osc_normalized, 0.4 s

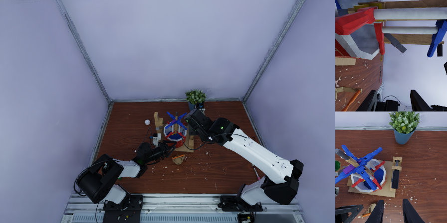R 296 -78 299, 70 1 -72, 1 -100 -1, 30. L 258 35 151, 47 -88 -12, 6 -10 99, 50. Camera -104 50 895, 64 3 -77, 1 -100 -3

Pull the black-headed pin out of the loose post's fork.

[0.052, 0.033, -0.047, -0.005, 0.010, -0.036, 0.34, 0.000, 0.000, 0.000, 0.000, 0.000, 0.000, -0.08]
